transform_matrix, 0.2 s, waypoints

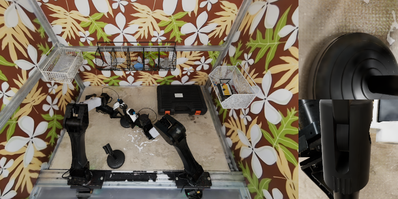R 380 109 79, 53 83 -14, 84 -54 -1, 15. L 402 154 33, -9 -74 -67, -77 -38 52, 0. Camera -101 -70 889, 62 2 -79, 1 -100 -2
right matrix: 0.082 0.842 0.533 0.380 0.109 -0.540 0.835 0.109 0.991 -0.011 -0.136 0.079; gripper: 0.015
left matrix: 0.636 -0.767 -0.090 0.402 -0.561 -0.379 -0.736 0.154 0.530 0.518 -0.672 0.033; gripper: 0.000

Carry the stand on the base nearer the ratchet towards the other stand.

right matrix: 0.137 0.757 0.639 0.379 0.129 -0.653 0.746 0.106 0.982 -0.019 -0.187 0.070; gripper: 0.000
left matrix: 0.661 -0.738 -0.137 0.391 -0.607 -0.417 -0.677 0.163 0.442 0.530 -0.723 0.005
